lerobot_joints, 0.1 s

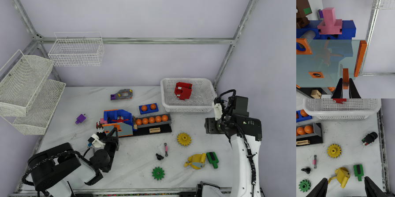R joints -15 65 80 -75 -8 -12, 248 -345 269, 51 0 -86, 0 -100 0, 58. L joints -52 97 14 85 -45 -88, 297 112 149, 99 -14 1, -1 0 100, 9. Camera -120 -41 891, 65 -2 -76, -2 -100 1
{"right_j1.pos": -14.7, "right_j2.pos": 64.7, "right_j3.pos": 79.9, "right_j4.pos": -75.3, "right_j5.pos": -7.5, "right_j6.pos": -11.9, "right_grip.pos": 62, "left_j1.pos": -52.2, "left_j2.pos": 97.4, "left_j3.pos": 13.9, "left_j4.pos": 85.0, "left_j5.pos": -44.5, "left_j6.pos": -87.9, "left_grip.pos": 10}

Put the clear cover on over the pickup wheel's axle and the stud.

{"right_j1.pos": -14.7, "right_j2.pos": 64.7, "right_j3.pos": 79.9, "right_j4.pos": -75.3, "right_j5.pos": -7.5, "right_j6.pos": -11.9, "right_grip.pos": 63, "left_j1.pos": -51.6, "left_j2.pos": 99.8, "left_j3.pos": 14.0, "left_j4.pos": 87.8, "left_j5.pos": -43.2, "left_j6.pos": -87.7, "left_grip.pos": 0}
